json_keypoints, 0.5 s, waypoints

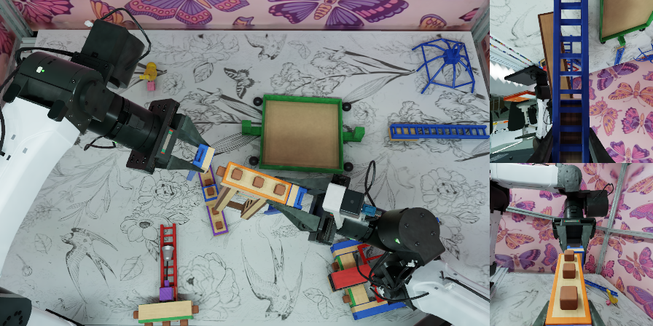R 213 -45 281, 27 93 23, 93 -32 19, 31. L 262 70 293, -10 -72 -68, 92 -32 20, 31. Camera 3 2 866, 40 0 -92, 0 -100 0
{"right": {"points": [180.2, -157.3, 252.7, 189.2, -37.1, 275.9, 236.8, -53.5, 285.4]}, "left": {"points": [274.6, 156.5, 375.3, 286.0, 61.5, 298.4, 238.9, 78.0, 288.0]}}

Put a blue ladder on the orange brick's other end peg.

{"right": {"points": [180.1, -157.7, 252.4, 203.9, -42.7, 279.0, 222.5, -49.2, 282.7]}, "left": {"points": [265.5, 158.2, 377.0, 259.8, 66.6, 299.0, 241.1, 73.0, 295.5]}}
